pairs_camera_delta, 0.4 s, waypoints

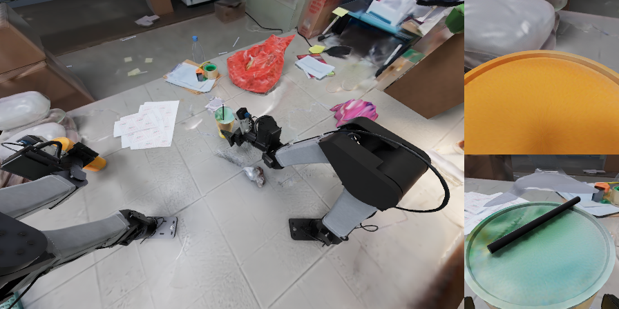R -8 -126 551, -75 -51 42, 65 -69 32, 91. L -598 1 488, -68 -35 64, 65 -69 32, 82. Camera 553, 0 -42 -91

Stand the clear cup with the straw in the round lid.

R: position x=-25 y=-18 z=+19 rotation rx=-1.2 ry=+0.7 rz=+0.5 grip=+1 | L: position x=+0 y=+0 z=+0 grip=-20
